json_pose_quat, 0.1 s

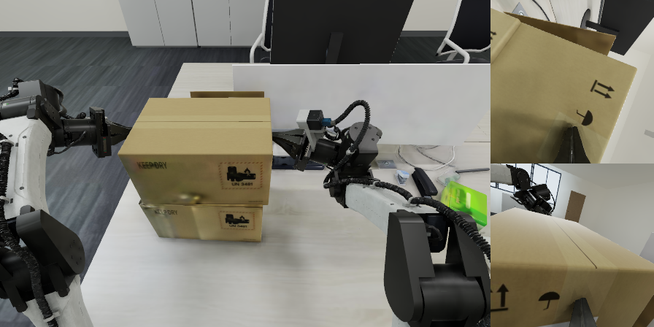R 483 -52 303, 31 95 11, 90 -32 28, 0. L 489 279 311, 55 -75 -38, 46 -10 88, 0. Camera 4 -4 693, 71 3 -71, 3 -100 -1
{"right": {"position": [0.483, -0.052, 0.303], "rotation": [0.348, -0.478, -0.465, -0.659], "gripper": 0.000}, "left": {"position": [0.489, 0.279, 0.311], "rotation": [0.552, 0.737, 0.380, 0.087], "gripper": 0.000}}

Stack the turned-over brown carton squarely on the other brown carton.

{"right": {"position": [0.469, -0.063, 0.282], "rotation": [0.368, -0.494, -0.465, -0.636]}, "left": {"position": [0.506, 0.319, 0.288], "rotation": [0.511, 0.742, 0.419, 0.116]}}
